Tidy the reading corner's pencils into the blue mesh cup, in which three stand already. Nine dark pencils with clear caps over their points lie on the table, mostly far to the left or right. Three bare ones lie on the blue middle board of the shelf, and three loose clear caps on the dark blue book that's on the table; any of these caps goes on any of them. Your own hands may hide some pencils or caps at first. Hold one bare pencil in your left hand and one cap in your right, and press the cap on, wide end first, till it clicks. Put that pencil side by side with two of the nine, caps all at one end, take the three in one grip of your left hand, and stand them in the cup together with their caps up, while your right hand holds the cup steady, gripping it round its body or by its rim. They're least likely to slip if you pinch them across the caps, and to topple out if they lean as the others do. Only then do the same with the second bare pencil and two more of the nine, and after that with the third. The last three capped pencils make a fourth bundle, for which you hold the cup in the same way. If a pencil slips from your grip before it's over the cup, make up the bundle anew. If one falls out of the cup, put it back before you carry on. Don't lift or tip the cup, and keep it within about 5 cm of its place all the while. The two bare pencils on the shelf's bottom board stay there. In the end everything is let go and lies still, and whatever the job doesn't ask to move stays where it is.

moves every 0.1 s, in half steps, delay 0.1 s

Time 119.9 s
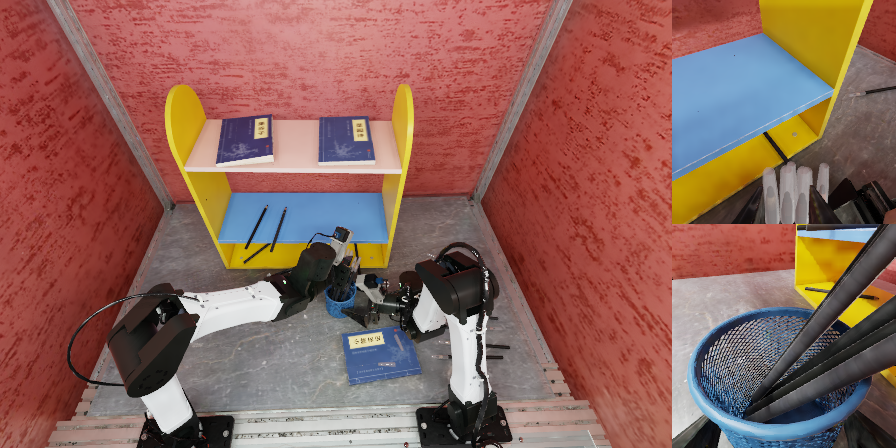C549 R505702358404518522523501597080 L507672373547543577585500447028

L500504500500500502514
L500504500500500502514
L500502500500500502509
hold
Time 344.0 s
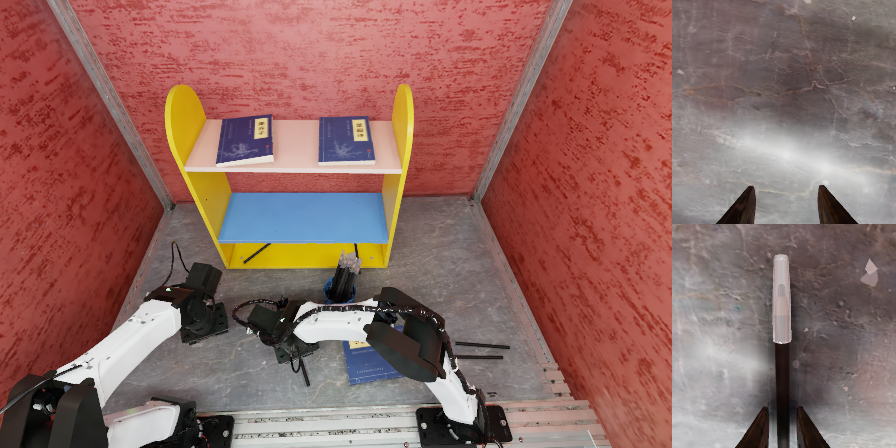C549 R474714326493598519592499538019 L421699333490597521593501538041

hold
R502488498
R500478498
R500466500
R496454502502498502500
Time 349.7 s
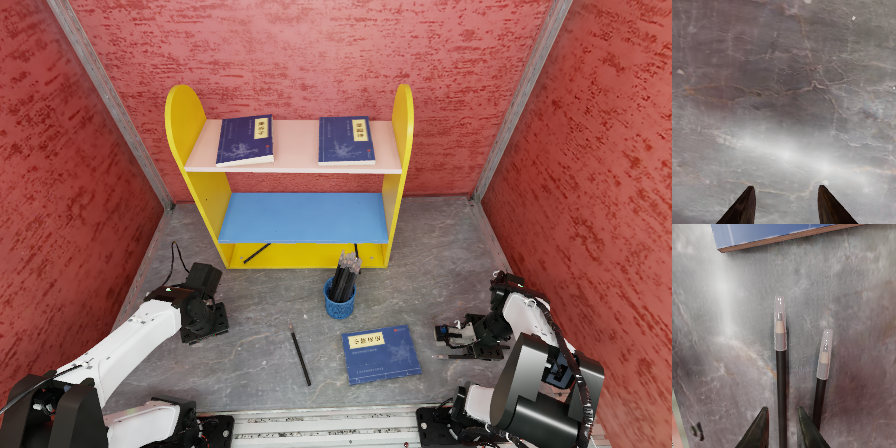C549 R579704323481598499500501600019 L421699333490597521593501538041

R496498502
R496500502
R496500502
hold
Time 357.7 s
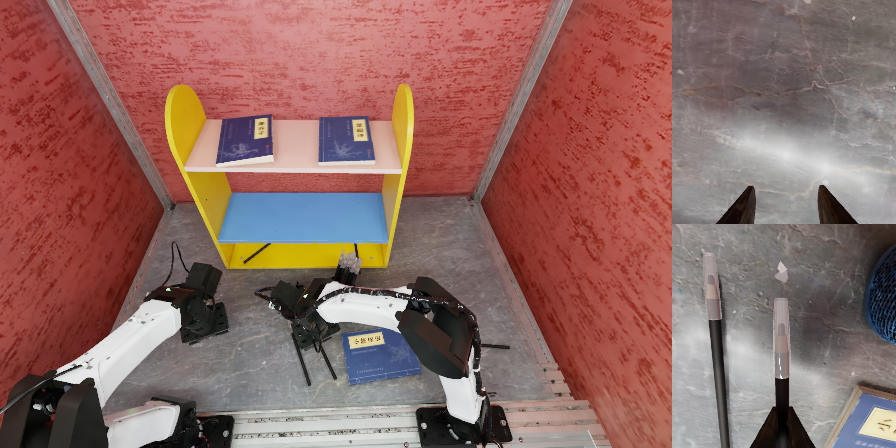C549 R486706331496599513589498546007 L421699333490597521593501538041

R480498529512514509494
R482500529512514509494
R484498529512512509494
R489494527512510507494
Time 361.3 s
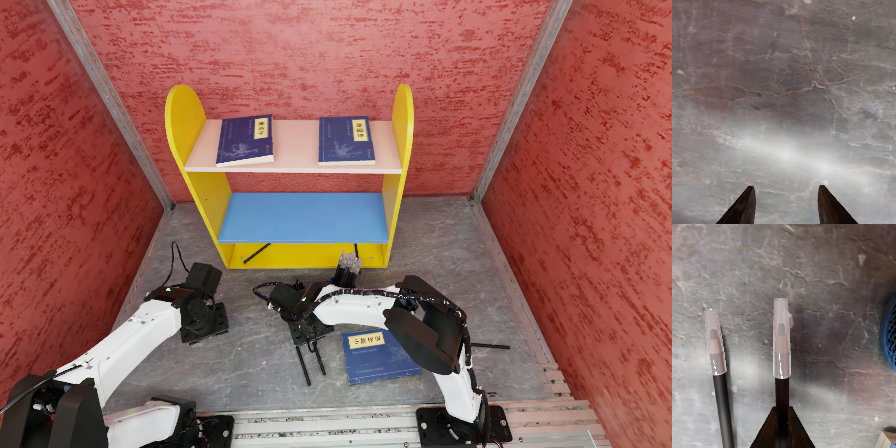C549 R482711336491597520592501538007 L421699333490597521593501538041

R516522495496500494494
R510514497
R502504500
hold
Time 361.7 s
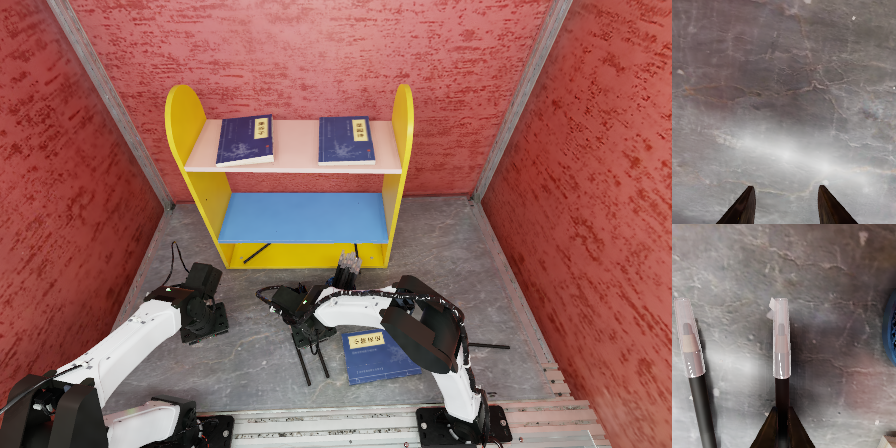C549 R484714335493598519592499538007 L421699333490597521593501538041

hold
R500500500498498500514
R500500500498498500513
R500500498498498500510
hold
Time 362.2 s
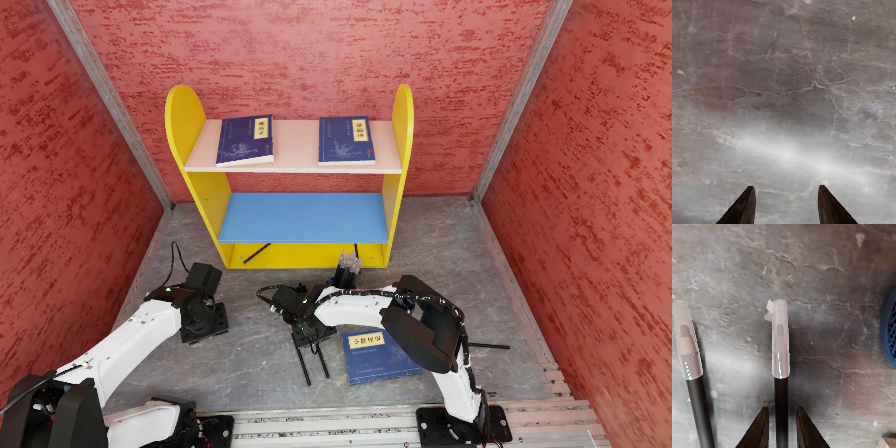C549 R484714336494598519593499538019 L421699333490597521593501538041

hold
hold
R500490498
R500480498
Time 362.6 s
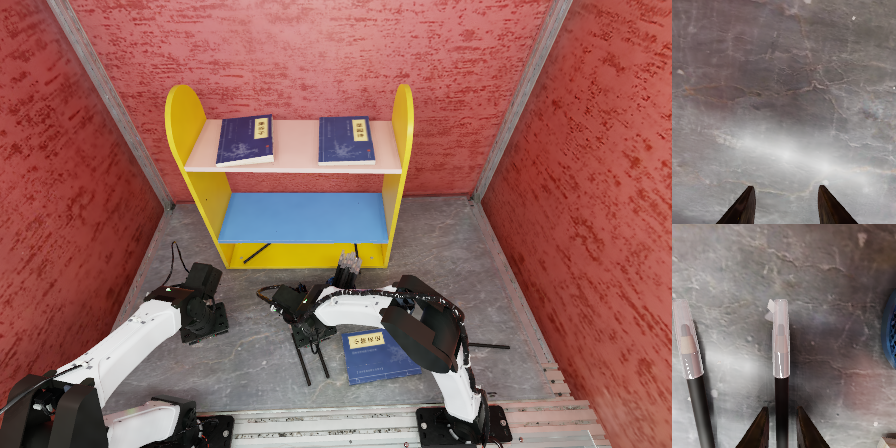C549 R484714336493598519592499538019 L421699333490597521593501538041

R500468498
R498456500502498500500
R501430490506486502500
R507408478508476504500
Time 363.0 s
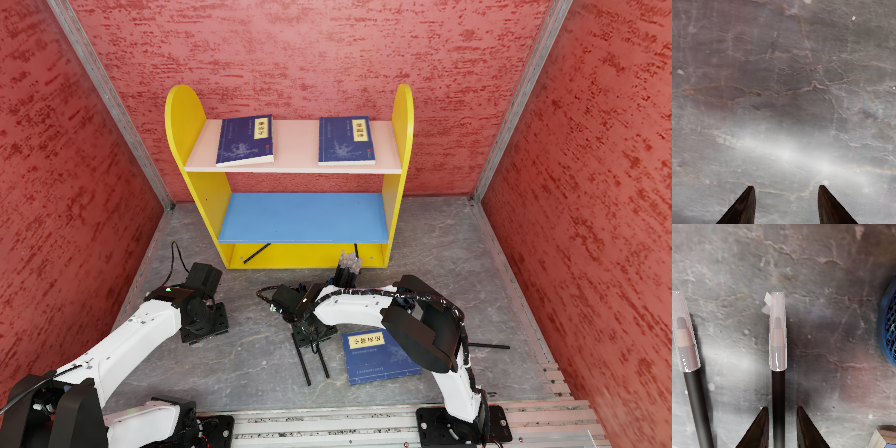C549 R485714335495598517592498539019 L421699333490597521593501538041

R530408463510470505500
R551422453510468505500
R565452445508470498500
R574472462508468496500
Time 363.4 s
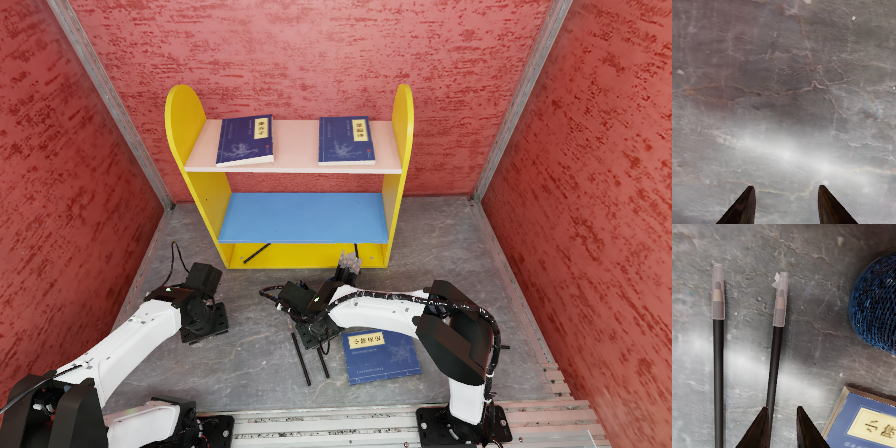C549 R490702330490598520586499550019 L421699333490597521593501538041

R577480478510464499500
R577480490512464501500
R572478502514464505500
R570478510514464507500
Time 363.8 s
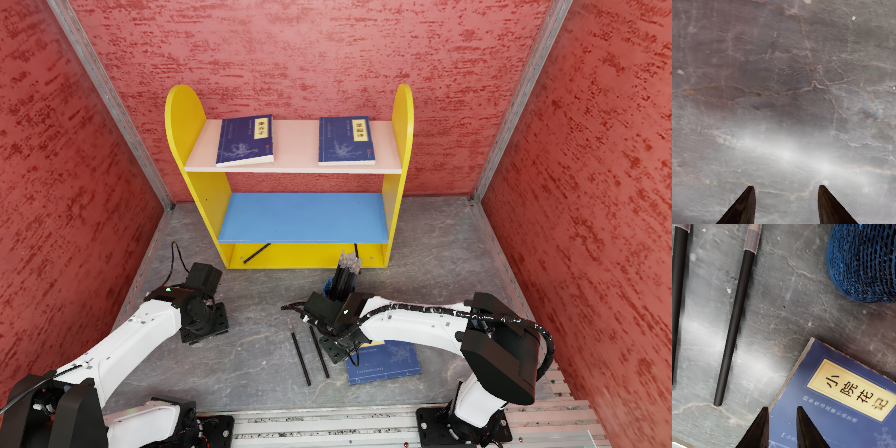C549 R504701325491598519577494564019 L421699333490597521593501538041

R574482508512464507500
R550484507510472507500
R548486504508472506500
R554490503506470506500
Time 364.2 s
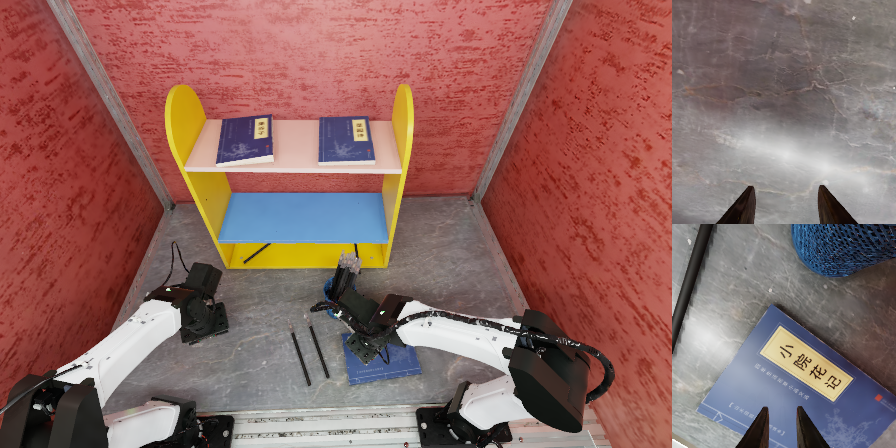C549 R516700326488597522569492572019 L421699333490597521593501538041

R574492502506468504500
R554490501506472504500
R554490497502472502500
R562494493498470500500
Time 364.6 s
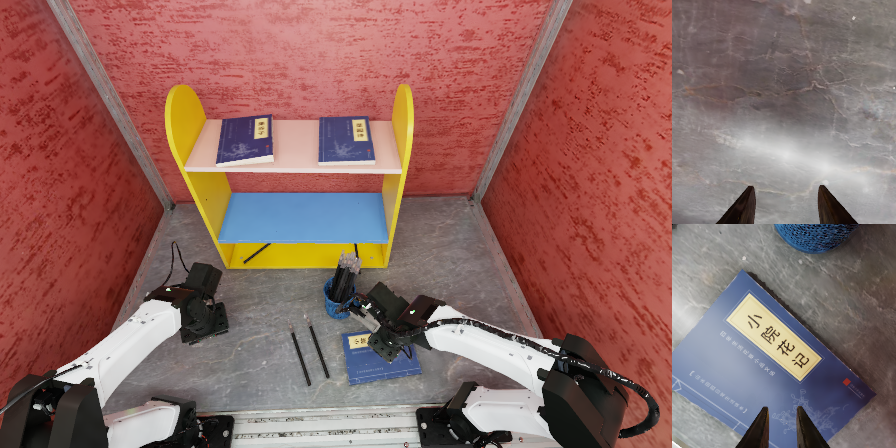C549 R527699327484596523560491580019 L421699333490597521593501538041

R583498490496472500500
R563496487496474500500
R559500483494470500500
R563502485492468500500
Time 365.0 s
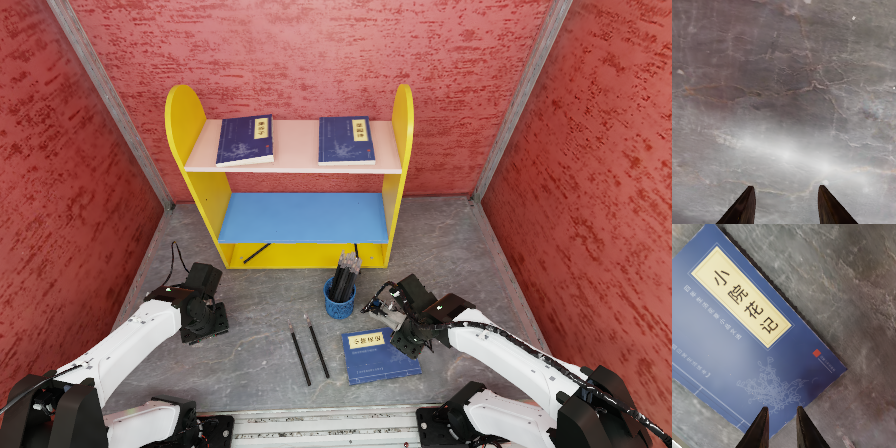C549 R539698329483596522555491583019 L421699333490597521593501538041

R579506486492470500500
R557502483494472500500
R553504483494466502500
R557506485494464502500
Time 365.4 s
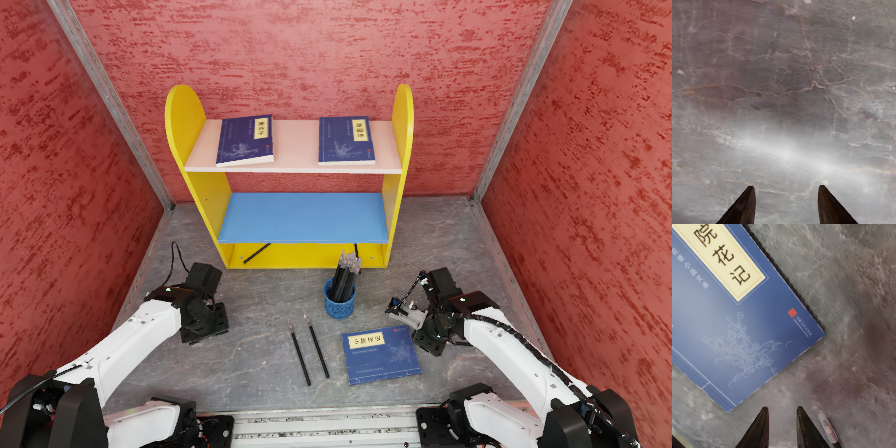C549 R552699329483597517547493588019 L421699333490597521593501538041

R571508490494466502500
R571510492492460502500
R566510493492454504500
R558504501496456504500
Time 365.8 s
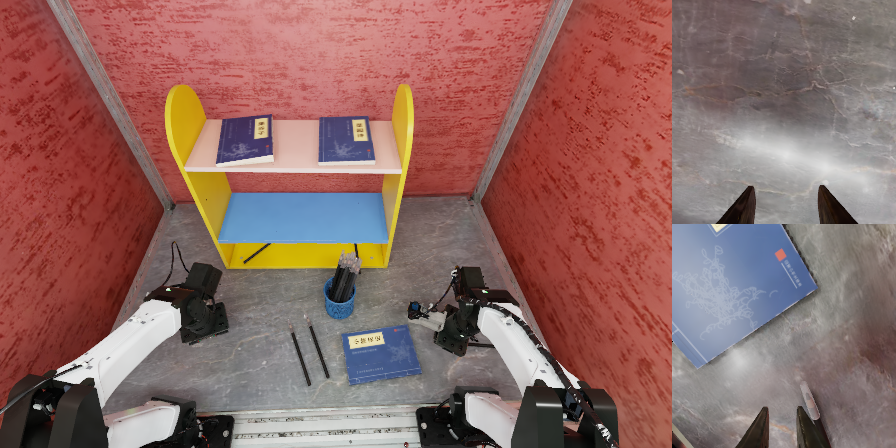C549 R563701329483598512540496592019 L421699333490597521593501538041

R554498509500456504500
R548496510502460504500
R544496506500466504500
R534496504500470504500
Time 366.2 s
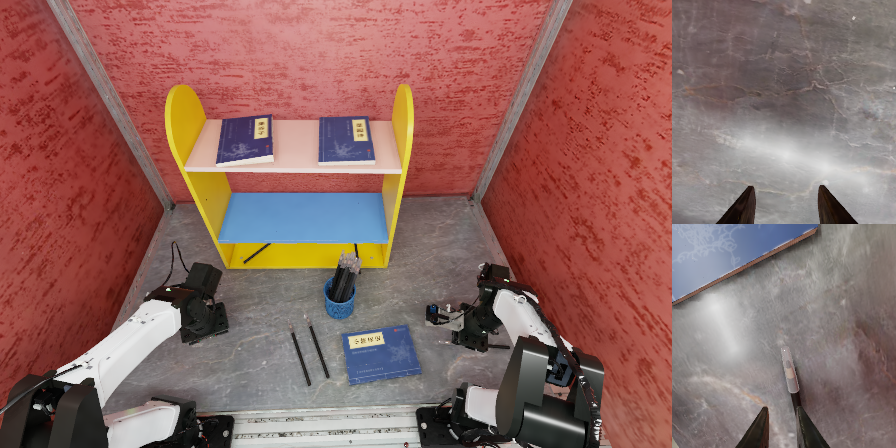C549 R576704331481598505524499597019 L421699333490597521593501538041

R522494501500476504500
R516494499498480504500
R514494497498484504500
R514494497498488502500
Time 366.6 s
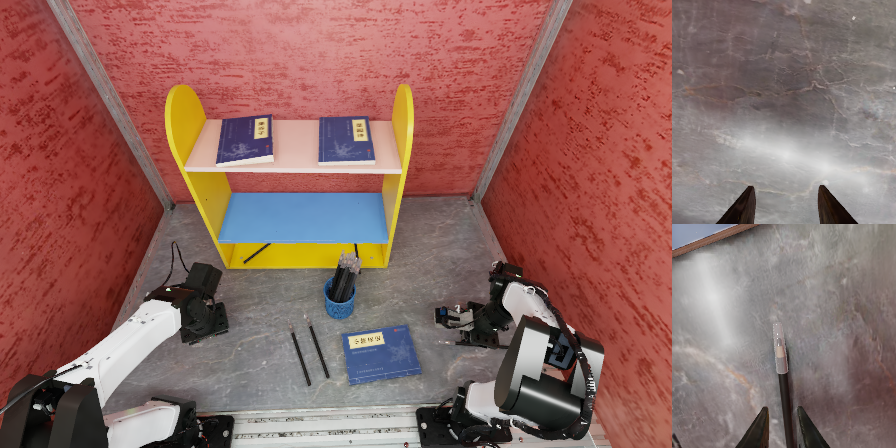C549 R581704332480598504515499599019 L421699333490597521593501538041

R512494497496490502500
R512494497496492502500
R514494497496492502500
R514494495496494502500
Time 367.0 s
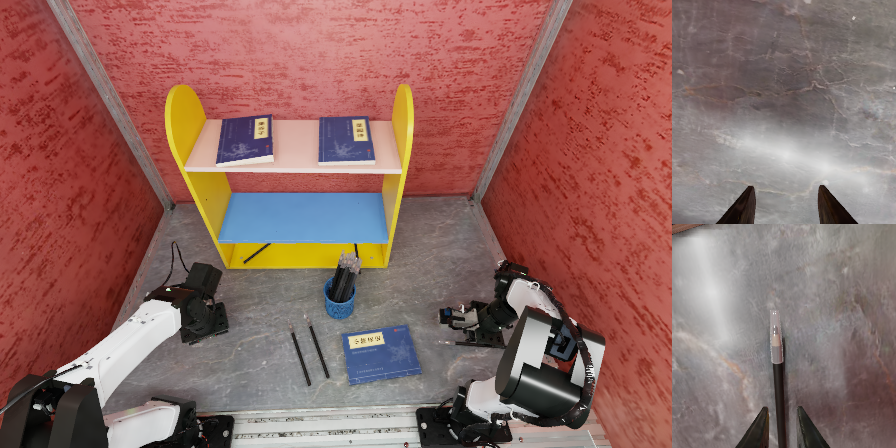C549 R584705333480598503510499600019 L421699333490597521593501538041

R508494492496494500500
R502492492496496500500
R498492492
R498492492
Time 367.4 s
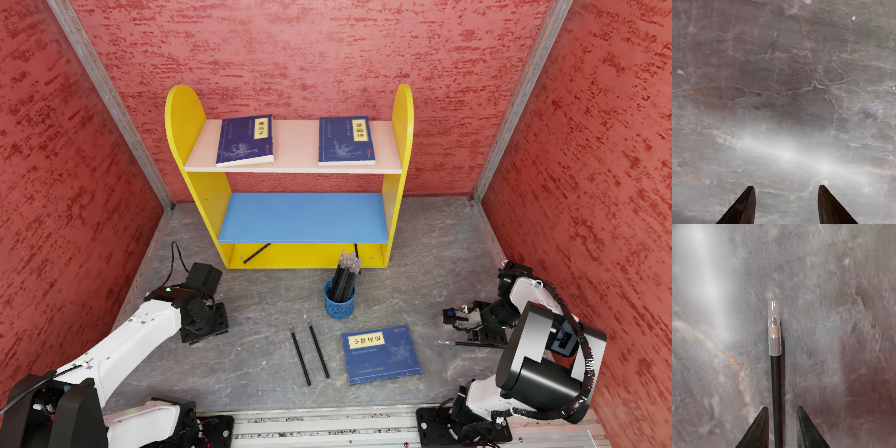C549 R585705333479598503507499600019 L421699333490597521593501538041

R498492492
R498492492
R499492490
R498494492
R498496492
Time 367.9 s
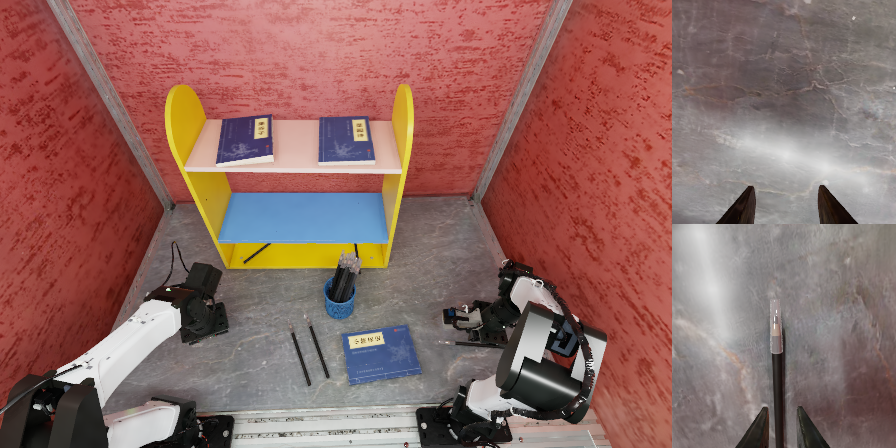C549 R586705333480598501507500600019 L421699333490597521593501538041

R498496496
hold
hold
hold
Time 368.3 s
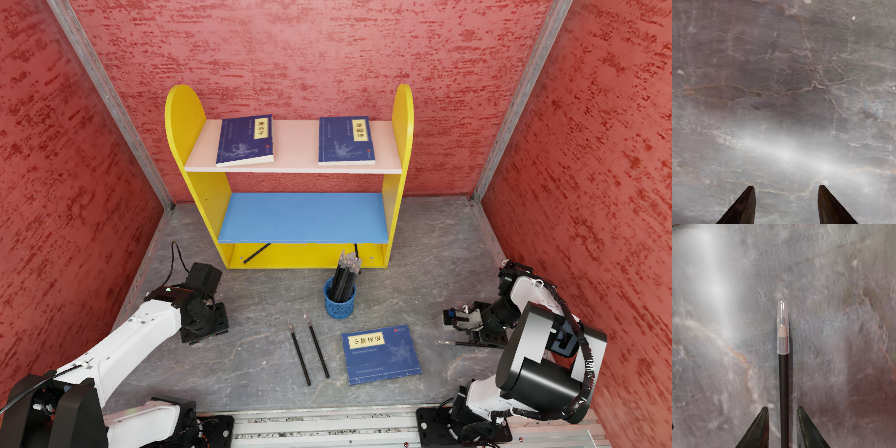C549 R585704332479598500507501600019 L421699333490597521593501538041

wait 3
R502518502
R502532502500498500500
R502540502
R500548496
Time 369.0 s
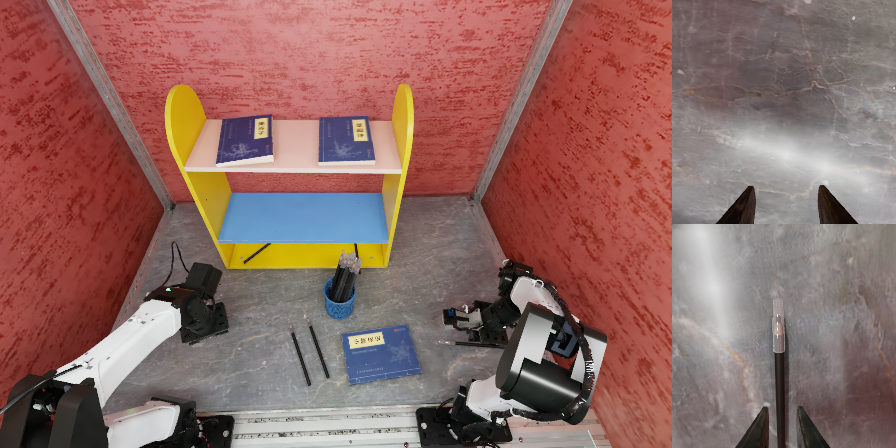C549 R586705332480598501507500600019 L421699333490597521593501538041

R500546496
R500540498
R500534498
R500532496
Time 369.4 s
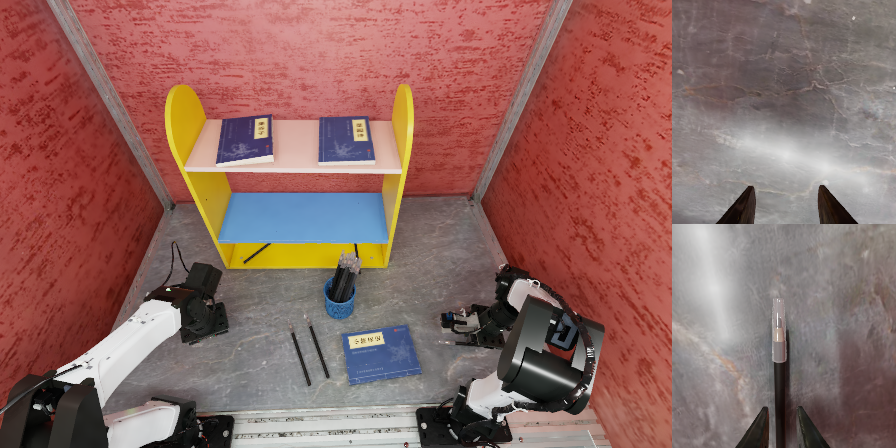C549 R586709332480598501506501600019 L421699333490597521593501538041

R498534494
R498536494
R498534494
R498526494
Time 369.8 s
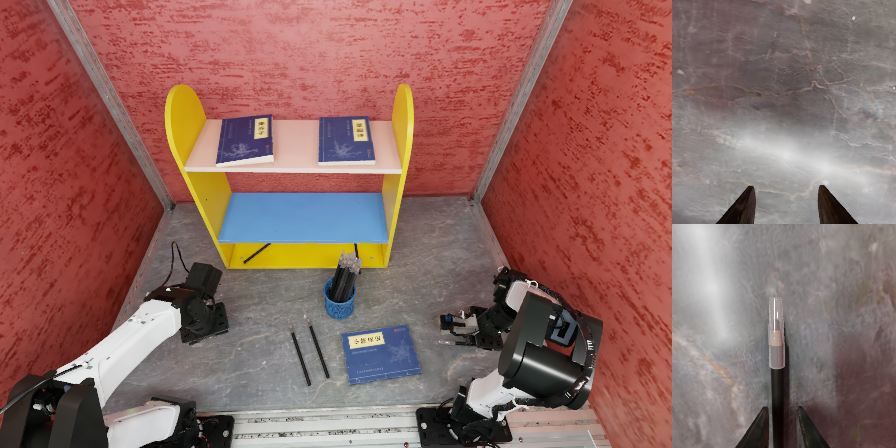C549 R586712333480598501506500600019 L421699333490597521593501538041

R498520494
R498518492
R497518490
R497518490
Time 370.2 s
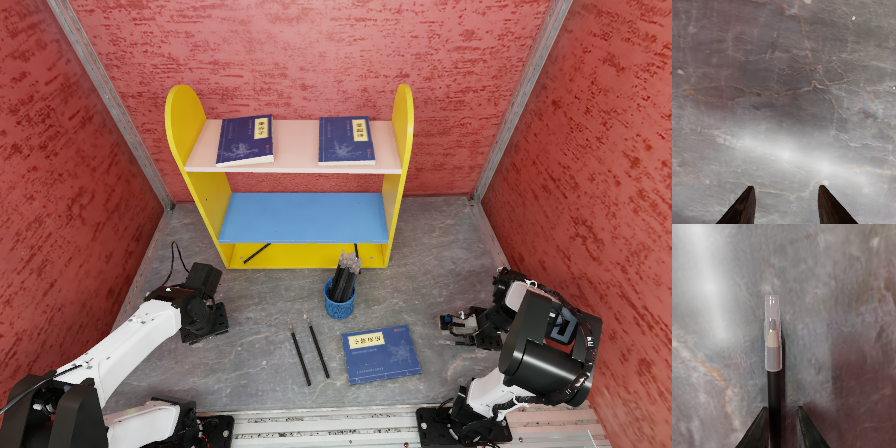C549 R586713333480598502506500600019 L421699333490597521593501538041

R496514492
R500508496
R500506498
R500506498
R500506498
R500506498
R500506498
R500506498
R500506498
R500506498
R500506498
R500506498500500502481
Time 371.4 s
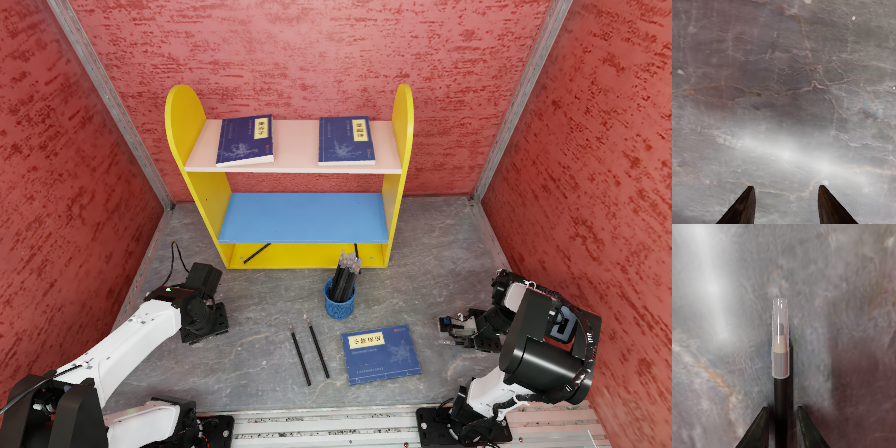C549 R586714332480598501506501600019 L421699333490597521593501538041

R500506498500500502481
R500506496498500500494
R498506496498500500494
R498506496498500500494
R498484496
R498464496
R480432493500510502494
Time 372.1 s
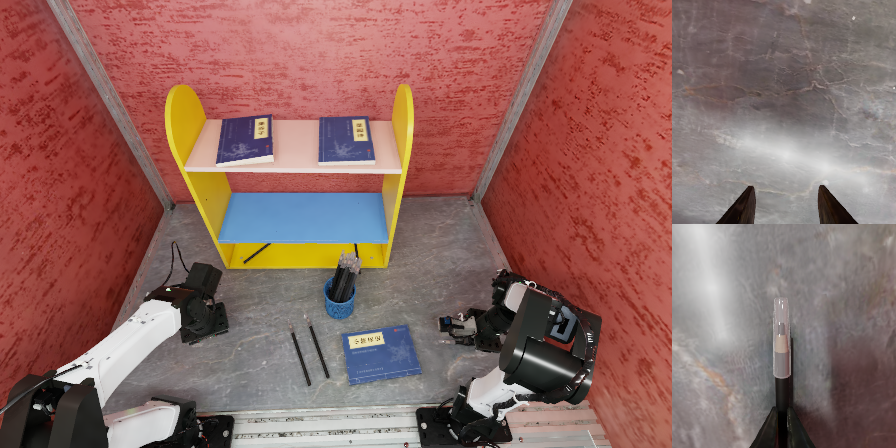C549 R586714332480598501506501600007 L421699333490597521593501538041

R462404492504520502494
R438410489506526502494
R415434482502528506494
R401460475497528510494
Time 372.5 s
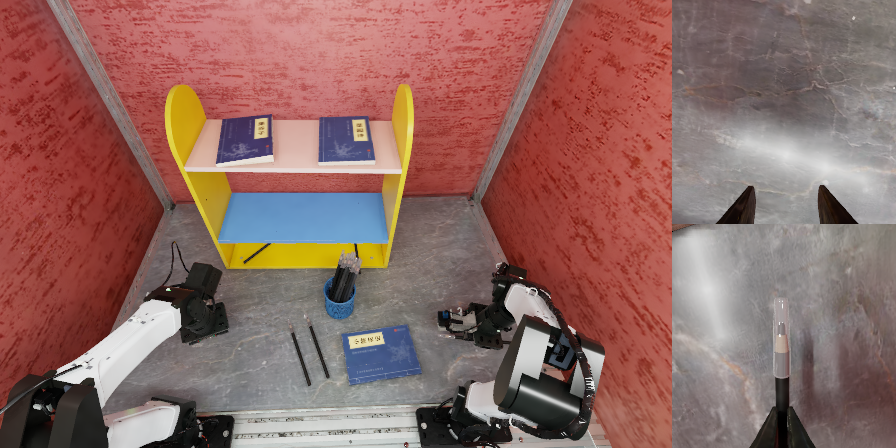C549 R583705332482598505510497599007 L421699333490597521593501538041

R397474471495532514494
R399476473497534512494
R401476479501536512494
R403478483501538512494
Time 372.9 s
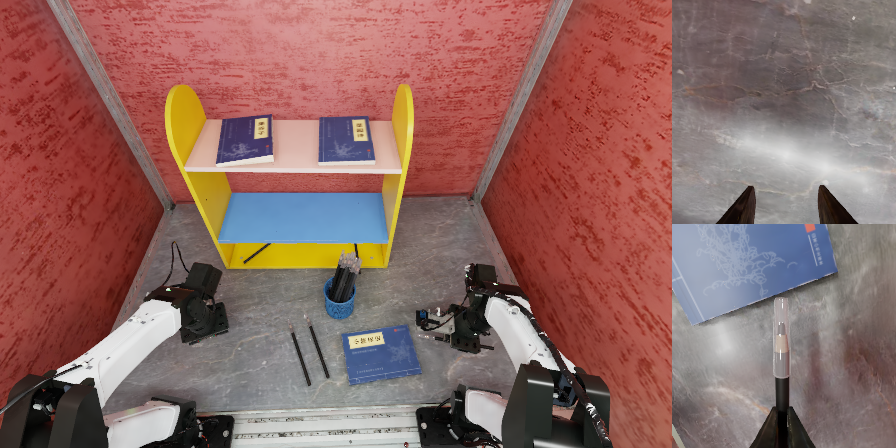C549 R567700328482598508518496598007 L421699333490597521593501538041

R405480485501540512494
R408482491501542510494
R410484497504542508494
R412486505506544506494
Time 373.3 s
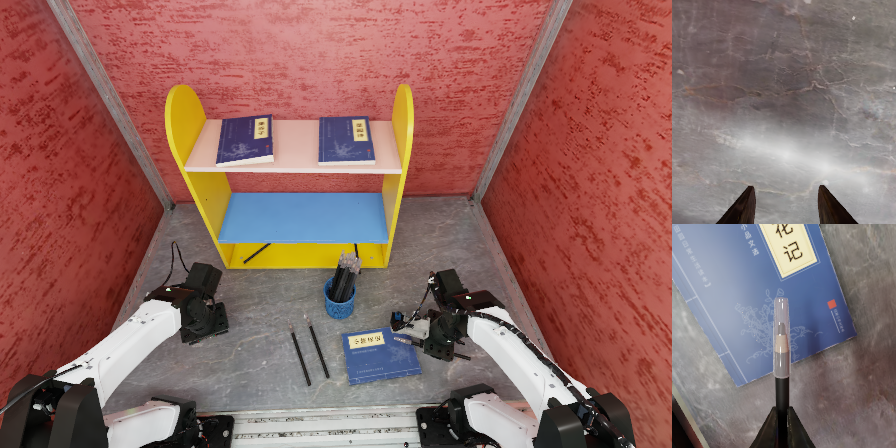C549 R551699324480598508527497596007 L421699333490597521593501538041

R411484511510544507494
R409484517512544507494
R403480525514544509494
R398474531515544513494
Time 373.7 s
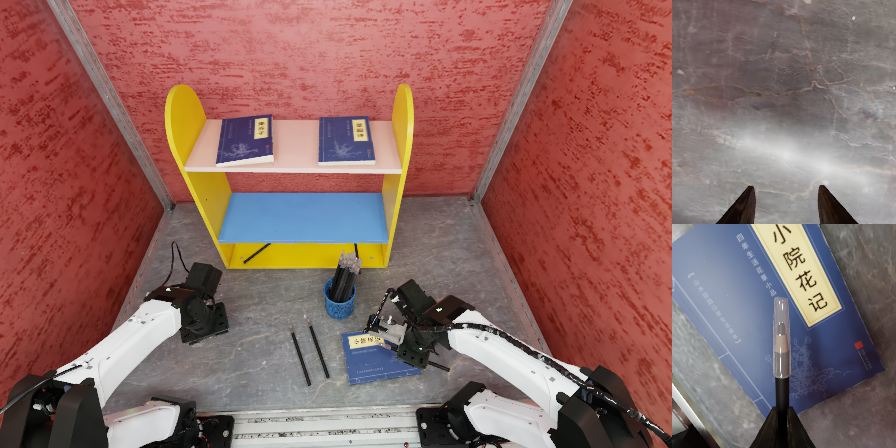C549 R539701320484598509537498593007 L421699333490597521593501538041

R390468536519542515494
R386466534519542517494
R384468530517540517494
R382468528513542519494
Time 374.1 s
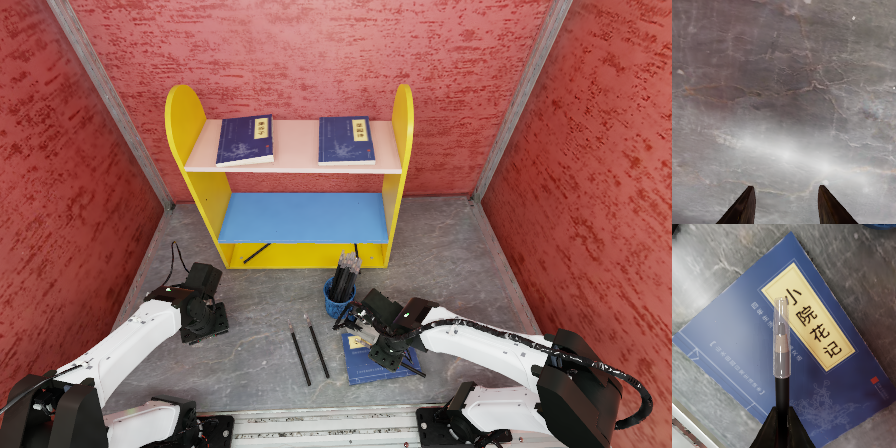C549 R525702321488598514549494587007 L421699333490597521593501538041

R381468526511544519494
R381468524509544518494
R381468520507544516494
R383470518505544516494
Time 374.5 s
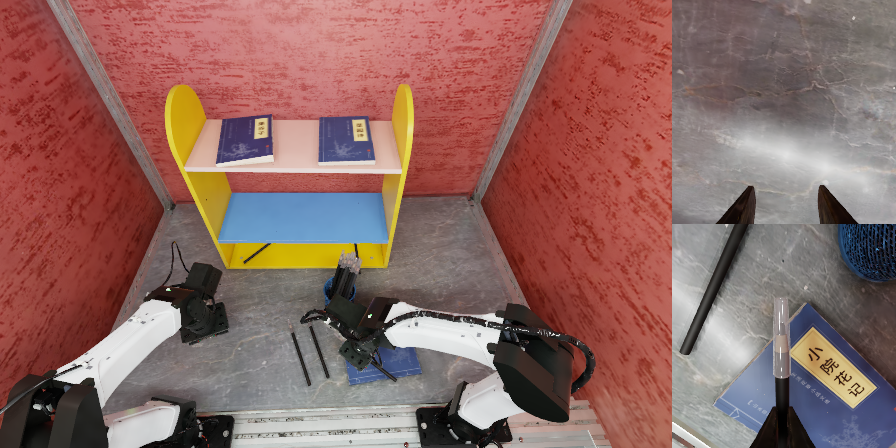C549 R510702322490598517562493578007 L421699333490597521593501538041

R387470514503542516494
R395474515501544512494
R397478515501544510494
R415478516501540510494
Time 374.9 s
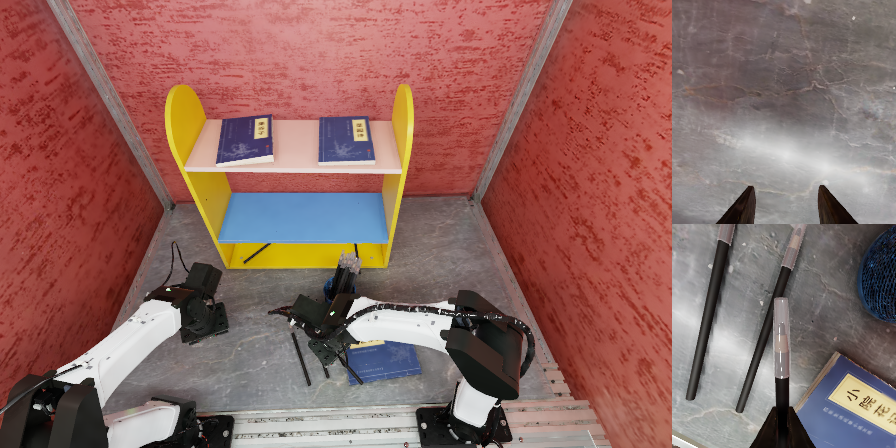C549 R494702324491598518575495566007 L421699333490597521593501538041

R431486524502536508494
R448488533502532508494
R450490539502528508494
R456490538502524508494
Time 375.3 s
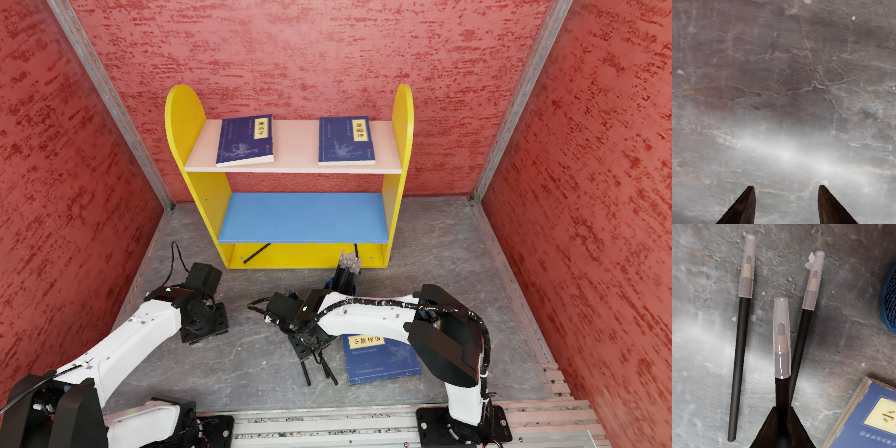C549 R484704326494598518584496554007 L421699333490597521593501538041

R462486534504520508494
R469488526504518508494
R475490519504514508494
R479492517504514508494
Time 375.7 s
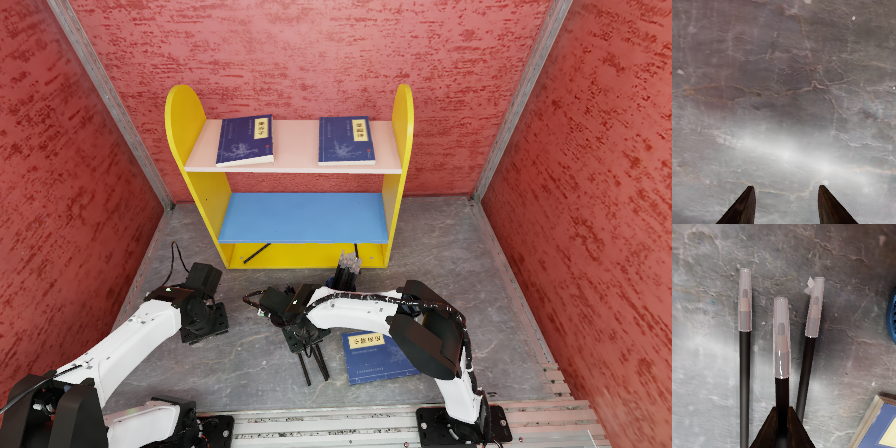C549 R481706330495598517588496547007 L421699333490597521593501538041

R479492517504514508494
R475492519503514510494
R473492519503514510494
R471486519505512512494
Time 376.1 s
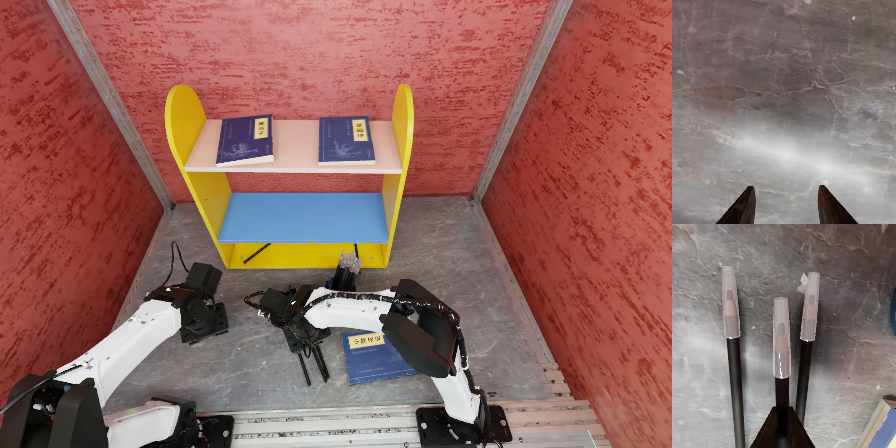C549 R482709331498599516590495543007 L421699333490597521593501538041

R469480516505508514494
R469476514507506514494
R469476514507506514494
R471476515505506512494
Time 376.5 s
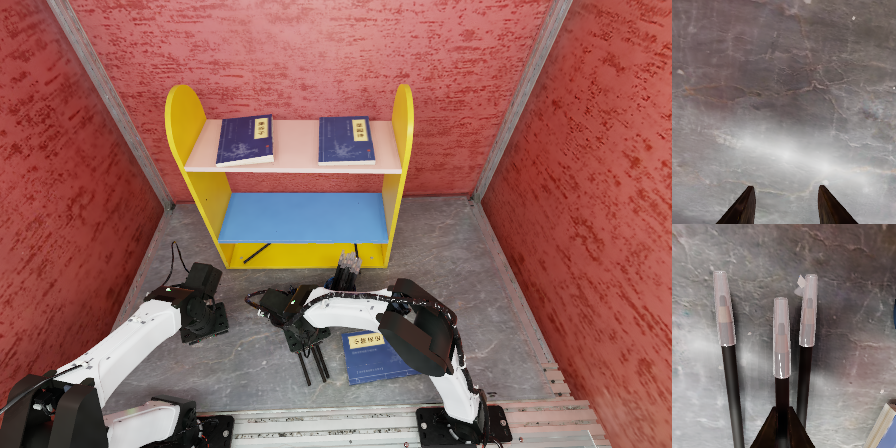C549 R481710331498599516591495541007 L421699333490597521593501538041

R473476513505504512494
R475476511505504510494
R484484509504502508494
R490488505
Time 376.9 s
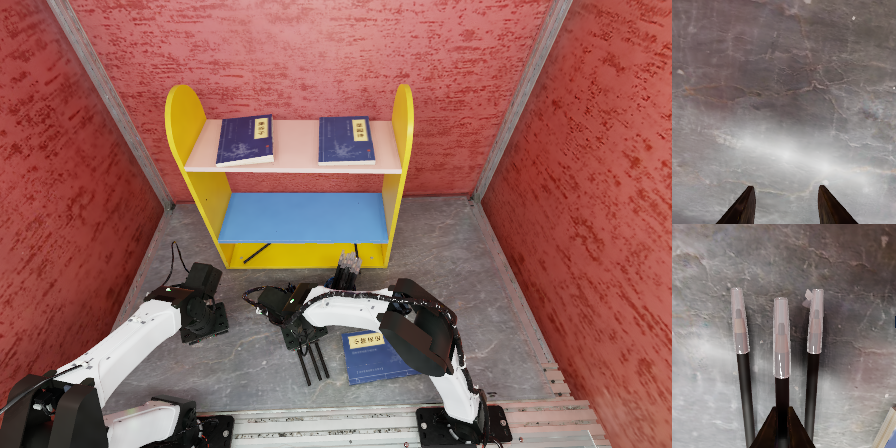C549 R479709332495598518592498539007 L421699333490597521593501538041

R494490504
R498492502
R498492502
R500494502
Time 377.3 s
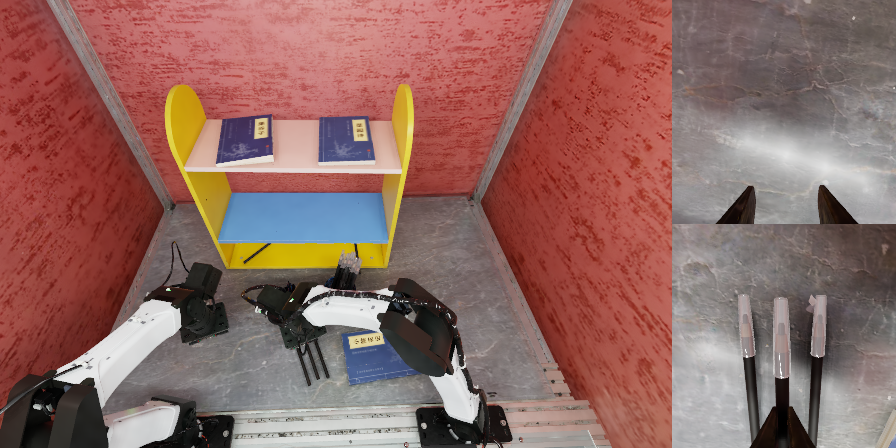C549 R478708333494598518592499539007 L421699333490597521593501538041

R500494502
R500494500
R500494500
R500494500
R500494500
R500496500
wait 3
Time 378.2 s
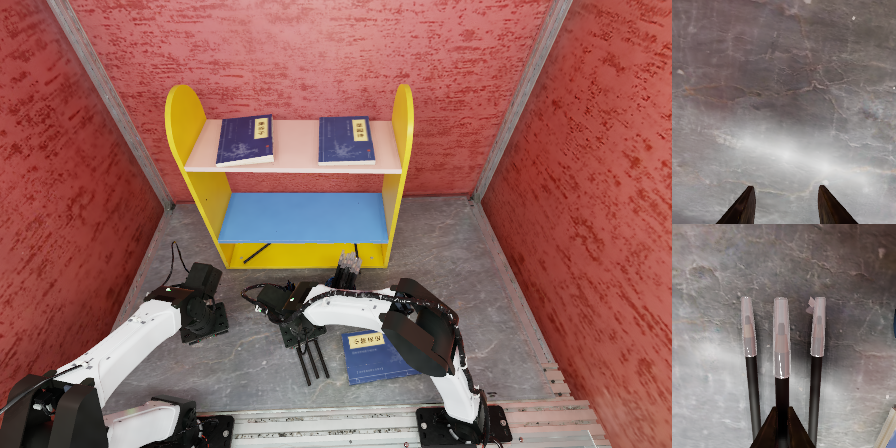C549 R478707333493598518592499539007 L421699333490597521593501538041

hold
R502512500
R502522500
R504530500
R508534498
R510538499
R508538498
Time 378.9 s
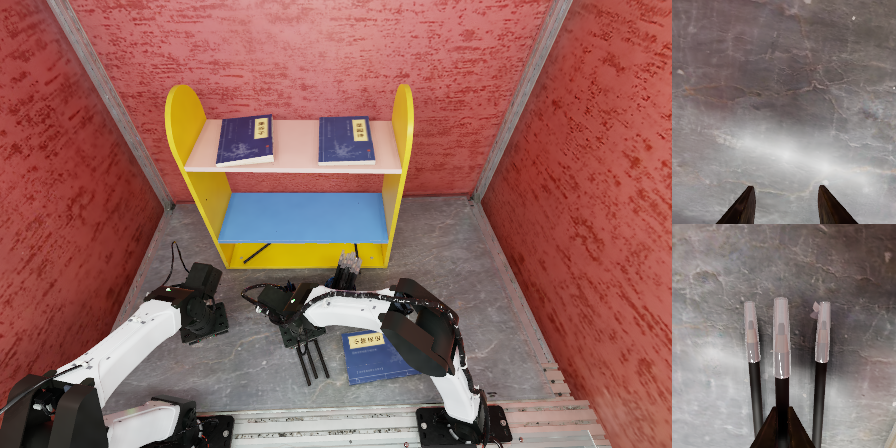C549 R477708333491598519592501539007 L421699333490597521593501538041

R508542496498500494494
R510546497498500492494
R512544495496500492494
R514542495497500490494
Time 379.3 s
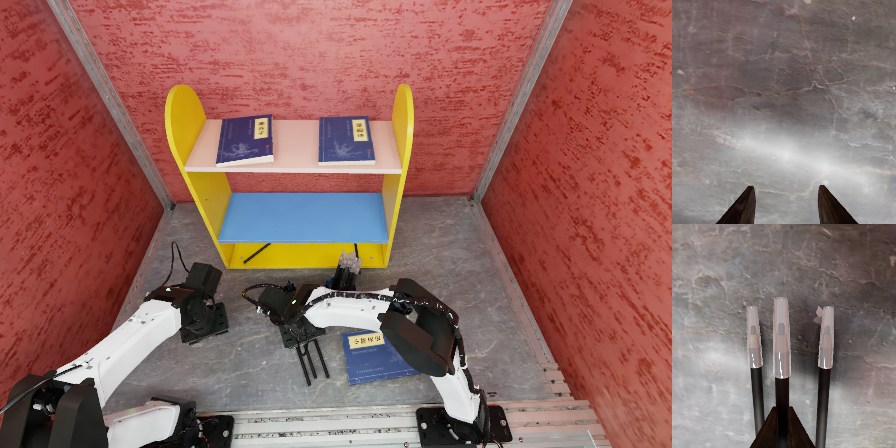C549 R476709334489597520592502539007 L421699333490597521593501538041

R514542493497500490494
R516542493497500490494
R516542493497500490494
R516540493497500490494
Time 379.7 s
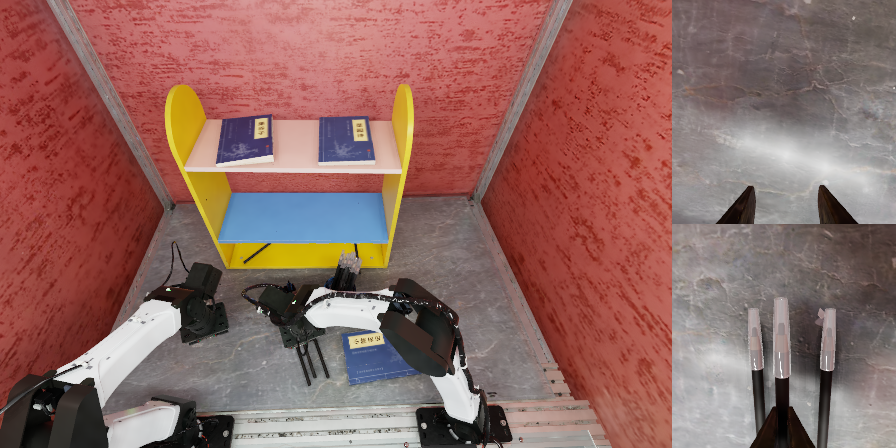C549 R476709334489597521592503539007 L421699333490597521593501538041

R514534493497500490494
R508520496498500494494
R502506498
hold
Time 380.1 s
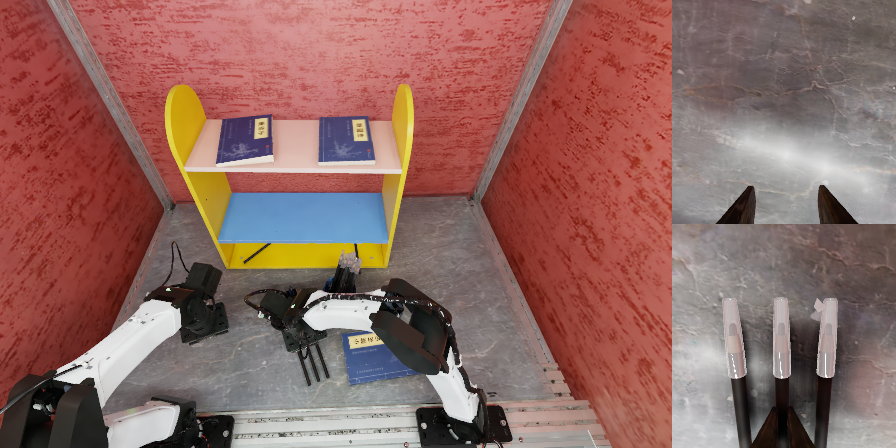C549 R478714333493598519592499538007 L421699333490597521593501538041

hold
R500500498498500500514 L500500500500500500538
R500498498498500500513 L500500500500500500538
R500500498498500500510 L500500500500500500520
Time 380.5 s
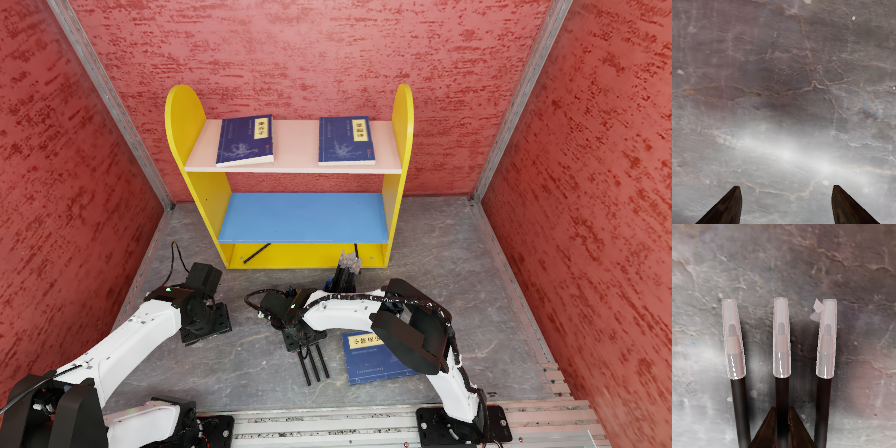C549 R478714333493598519592499538014 L421699333490597521593501538069

hold
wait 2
R500488498
R500480498
R500468498500498502500
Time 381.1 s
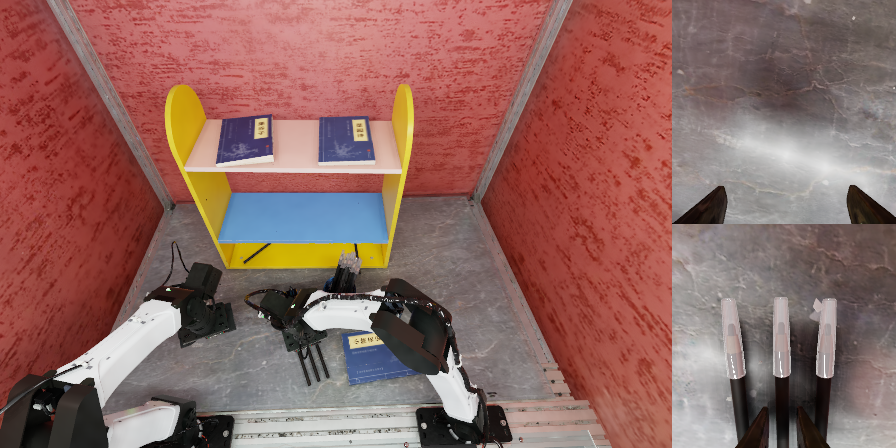C549 R478714333494598519592498538019 L421699333490597521593501538079

R496454500502496504500
R502432498509486514500 L520502499
R508410494515478523500 L542504500496500500500
R531412488521470529500 L568506501494498500500
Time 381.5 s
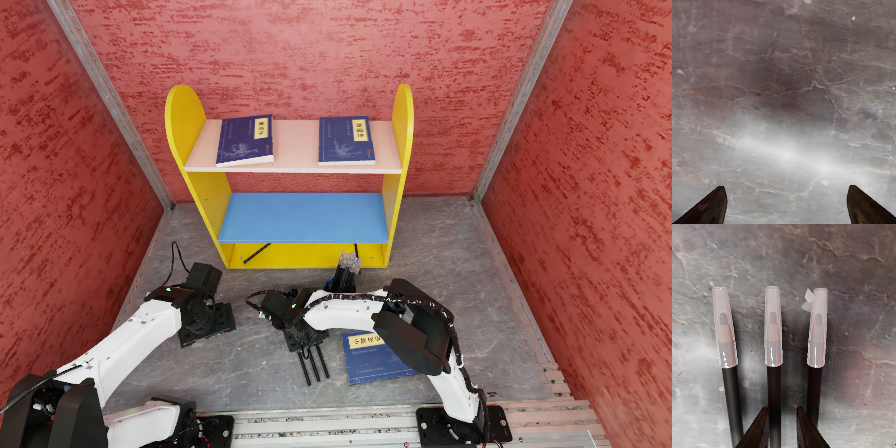C549 R481712332494598519591498541019 L423699333491597521593501537079

R543430484524468533500 L580504506494494498500
R537456486523470529500 L570498510498490498500
R536464492523470529500 L568496509498488498500
R532462498524468533500 L572500508498488498500
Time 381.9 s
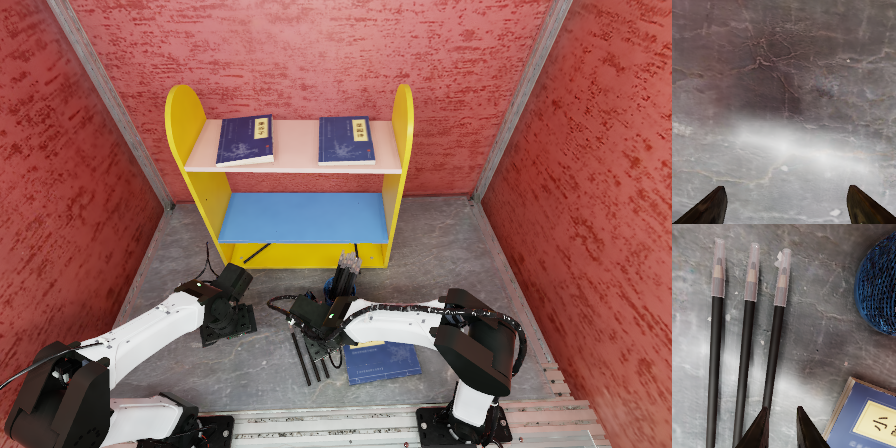C549 R492705327482595524585503553019 L435701333492598517594501534079

R532462498522470533500 L566500507496490500500
R532458508522468535500 L572502506496490498500
R527456517524466537500 L574502508496490498500
R525462521522468533500 L568502505496490498500
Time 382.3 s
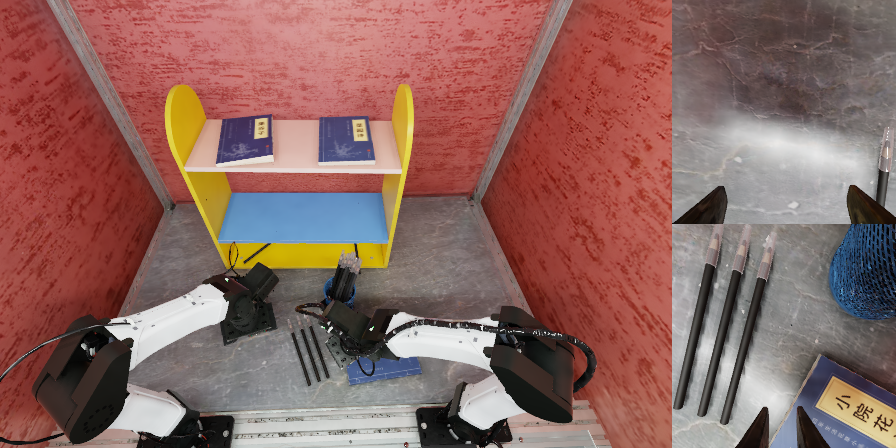C549 R503702326469590529577507563019 L447702334493599516594501534079

R521462527522464533500 L574502502494492498500
R514462533524460535500 L576502500494490498500
R512464531522462533500 L572502498492492498500
R512462537526458533500 L574506496492492498500
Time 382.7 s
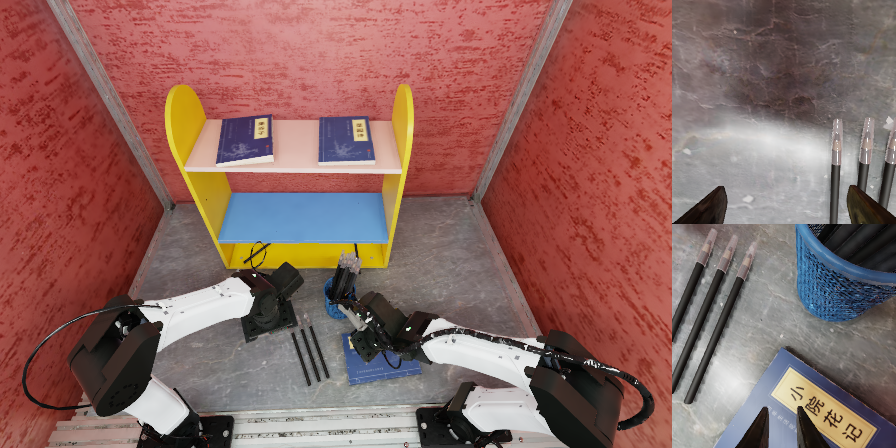C549 R512701330456584532570510571019 L460703336494599514594501535079

R510458547528454535500 L574506494490492499500
R510460547528458533500 L568506494490494499500
R510458549530454534500 L561504491490494499500
R508456548530450536500 L545504490490494499500
